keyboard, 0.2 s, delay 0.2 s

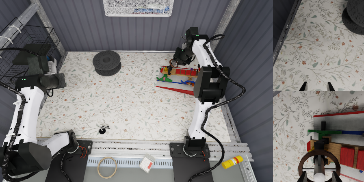R 232 654 660, -26 89 37, 88 37 -28, 35. L -394 592 467, -12 76 63, 98 0 19, 28. Camera 818, -1 83 56, 100 1 0

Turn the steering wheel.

R> x1
